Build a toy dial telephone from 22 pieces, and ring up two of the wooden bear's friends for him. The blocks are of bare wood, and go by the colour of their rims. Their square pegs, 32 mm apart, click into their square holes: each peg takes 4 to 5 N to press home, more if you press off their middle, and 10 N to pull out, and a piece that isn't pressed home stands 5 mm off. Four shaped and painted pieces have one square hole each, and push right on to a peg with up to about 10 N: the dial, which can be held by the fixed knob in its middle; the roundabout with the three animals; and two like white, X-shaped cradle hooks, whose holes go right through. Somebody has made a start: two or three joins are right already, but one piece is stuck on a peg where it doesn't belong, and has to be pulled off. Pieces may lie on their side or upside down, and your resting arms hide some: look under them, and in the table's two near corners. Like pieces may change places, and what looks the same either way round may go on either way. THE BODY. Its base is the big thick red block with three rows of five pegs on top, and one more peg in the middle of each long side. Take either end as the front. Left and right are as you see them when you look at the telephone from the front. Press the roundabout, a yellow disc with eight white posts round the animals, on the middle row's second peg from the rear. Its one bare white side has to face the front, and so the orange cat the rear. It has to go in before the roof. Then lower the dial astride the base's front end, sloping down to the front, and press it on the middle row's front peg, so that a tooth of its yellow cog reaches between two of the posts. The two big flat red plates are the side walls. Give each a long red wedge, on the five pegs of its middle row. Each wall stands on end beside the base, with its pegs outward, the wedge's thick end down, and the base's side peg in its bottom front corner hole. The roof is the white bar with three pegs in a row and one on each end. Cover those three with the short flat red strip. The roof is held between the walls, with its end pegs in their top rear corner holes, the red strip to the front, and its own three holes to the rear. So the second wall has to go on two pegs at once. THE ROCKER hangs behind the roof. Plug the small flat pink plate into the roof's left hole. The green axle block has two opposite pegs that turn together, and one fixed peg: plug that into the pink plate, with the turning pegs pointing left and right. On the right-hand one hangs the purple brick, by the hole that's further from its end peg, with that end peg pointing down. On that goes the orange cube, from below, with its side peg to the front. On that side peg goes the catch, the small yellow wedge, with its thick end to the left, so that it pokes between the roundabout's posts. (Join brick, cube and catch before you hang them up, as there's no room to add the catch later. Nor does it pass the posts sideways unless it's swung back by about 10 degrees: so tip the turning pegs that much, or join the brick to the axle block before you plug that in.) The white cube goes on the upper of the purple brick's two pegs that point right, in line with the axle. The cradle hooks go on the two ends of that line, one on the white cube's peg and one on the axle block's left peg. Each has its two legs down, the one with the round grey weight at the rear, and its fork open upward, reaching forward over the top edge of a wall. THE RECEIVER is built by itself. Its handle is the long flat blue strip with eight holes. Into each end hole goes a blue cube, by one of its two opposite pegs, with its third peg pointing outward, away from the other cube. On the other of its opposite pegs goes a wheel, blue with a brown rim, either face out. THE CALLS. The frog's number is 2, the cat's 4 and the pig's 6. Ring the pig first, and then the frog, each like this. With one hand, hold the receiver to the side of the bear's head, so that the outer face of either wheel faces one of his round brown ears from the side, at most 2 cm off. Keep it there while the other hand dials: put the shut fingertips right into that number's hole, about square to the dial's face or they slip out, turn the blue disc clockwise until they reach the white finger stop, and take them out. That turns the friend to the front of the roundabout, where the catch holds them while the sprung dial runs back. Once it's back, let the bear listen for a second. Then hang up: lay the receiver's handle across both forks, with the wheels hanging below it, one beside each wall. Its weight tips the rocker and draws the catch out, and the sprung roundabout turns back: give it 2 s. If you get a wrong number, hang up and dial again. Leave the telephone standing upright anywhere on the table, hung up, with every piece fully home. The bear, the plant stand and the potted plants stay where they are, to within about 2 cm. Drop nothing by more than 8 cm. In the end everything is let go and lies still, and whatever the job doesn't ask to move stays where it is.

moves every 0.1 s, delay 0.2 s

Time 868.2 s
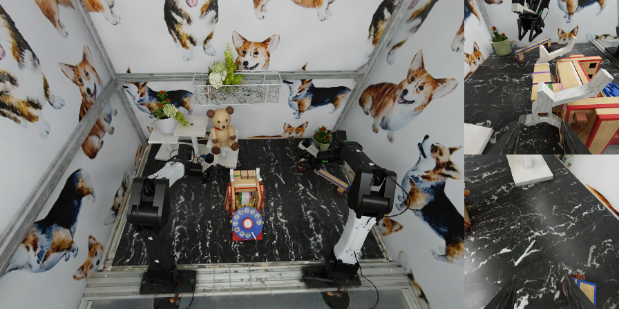C549 R586686405434567533543498590050 L495680380596526505503507400042

R571522479480516478500 L501495499
R566521476480514479500 L501495499
R560520472480513481500 L501495499
R546522475482510484500 L501496498
